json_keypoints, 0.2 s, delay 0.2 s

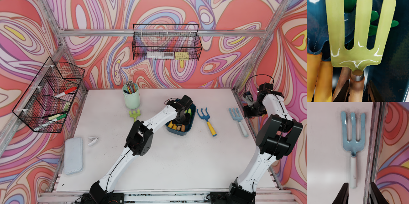R 416 -496 120, 23 -13 -96, 8 -98 15, 32. L 412 -125 41, 18 -35 -92, -21 -93 31, 29. Camera -123 67 899, 64 -1 -77, -1 -100 0
{"right": {"points": [387.4, -480.6, 235.6, 413.3, -470.3, 116.0, 417.7, -521.9, 124.0]}, "left": {"points": [389.6, -82.9, 151.1, 406.2, -147.7, 48.5, 416.8, -101.9, 33.2]}}

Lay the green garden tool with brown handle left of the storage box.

{"right": {"points": [385.5, -479.6, 254.3, 416.2, -471.5, 135.6, 420.3, -523.4, 144.9]}, "left": {"points": [387.2, -86.0, 144.3, 402.7, -149.8, 41.0, 413.8, -104.6, 26.3]}}
